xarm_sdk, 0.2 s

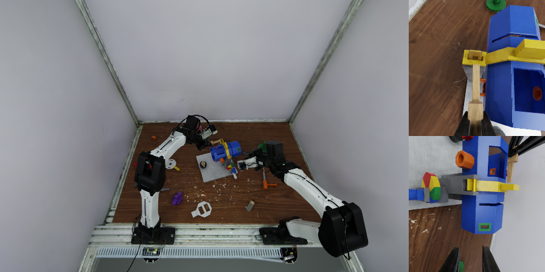R 342 -158 173, 61 52 -60, 60 20 77, 26. L 442 36 153, 24 -64 -73, -93 -37 2, 13. Camera -130 49 910, 64 2 -77, 0 -100 -2
right.set_servo_cartesian([341.5, -158.0, 172.7, 128.0, -10.9, 121.9])
right.set_gripper_position(237)
left.set_servo_cartesian([441.6, 36.1, 153.1, 178.4, -43.5, -67.1])
left.set_gripper_position(120)

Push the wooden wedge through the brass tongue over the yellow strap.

right.set_servo_cartesian([341.7, -158.1, 172.7, 128.0, -10.8, 121.9])
left.set_servo_cartesian([446.1, 36.4, 156.1, 179.3, -43.7, -67.7])
left.set_gripper_position(0)
